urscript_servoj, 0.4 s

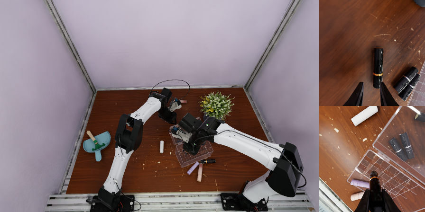R joints 50 89 75 -62 -1 -8, 215 -60 124, 12 19 -97, 83 -55 0, 18. L joints -28 138 120 -60 25 11, 419 -4 45, -3 -46 -89, -67 -65 36, 26. Camera -115 67 868, 63 1 -78, -1 -100 -2
servoj([0.8768, 1.5493, 1.3025, -1.0847, -0.0261, -0.1459]) # right
rq_move(204) # right
servoj([-0.4960, 2.4080, 2.0952, -1.0472, 0.4355, 0.1907]) # left
rq_move(182) # left

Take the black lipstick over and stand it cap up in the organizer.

servoj([0.8760, 1.5629, 1.2528, -1.0216, -0.0302, -0.1474]) # right
rq_move(255) # right
rq_move(183) # left
